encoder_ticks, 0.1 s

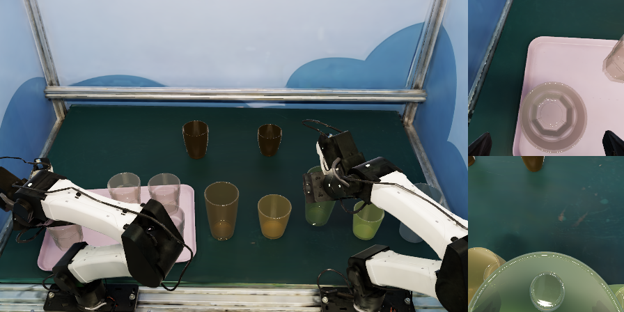R joints 30 41 36 -43 12 14, 217 -218 159, 67 15 -73, 21 -98 -1, 81. L joints 67 34 34 -62 34 48, 142 405 141, 67 14 -73, 19 -98 -2, 97. Camera -622 -20 963, 76 1 -65, 2 -100 0
2395,2515,2461,1562,2187,2202,81,2814,2429,2434,1343,2438,2596,97

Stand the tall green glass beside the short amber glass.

2402,2492,2419,1577,2210,2224,74,2805,2433,2442,1317,2432,2587,98
